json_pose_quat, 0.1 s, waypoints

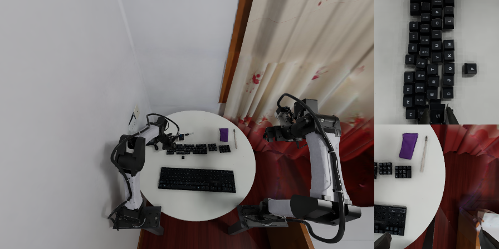R 275 -347 319, 46 2 -89, 3 -100 -1, 92. L 391 142 60, 5 -49 -87, -100 -2 -4, 16. Camera -127 53 883, 65 1 -76, -1 -100 -2
{"right": {"position": [0.275, -0.347, 0.319], "rotation": [0.008, -0.971, -0.015, -0.239], "gripper": 0.092}, "left": {"position": [0.391, 0.142, 0.060], "rotation": [0.166, 0.688, -0.678, 0.196], "gripper": 0.016}}

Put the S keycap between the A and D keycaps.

{"left": {"position": [0.380, 0.147, 0.045], "rotation": [0.171, 0.680, -0.686, 0.192], "gripper": 0.010}}
